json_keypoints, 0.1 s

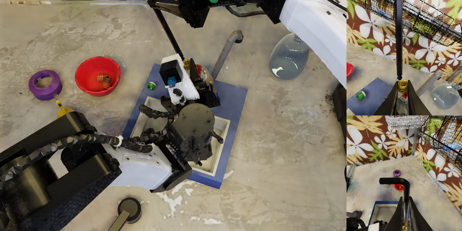R 444 26 293, 28 83 -48, 95 -32 0, 11. L 417 -31 146, 100 6 3, 5 -93 37, 18. Camera 4 0 696, 48 0 -88, 0 -100 0
{"right": {"points": [411.1, -73.8, 350.6, 429.5, 31.1, 293.2, 459.2, 21.3, 293.2]}, "left": {"points": [296.8, -37.7, 142.9, 417.4, -48.1, 153.0, 415.7, -13.1, 139.1]}}

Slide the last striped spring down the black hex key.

{"right": {"points": [406.2, -76.8, 357.8, 430.8, 26.7, 301.5, 449.8, 20.4, 301.7]}, "left": {"points": [300.5, -35.7, 142.5, 421.1, -45.1, 152.1, 419.4, -11.5, 138.6]}}
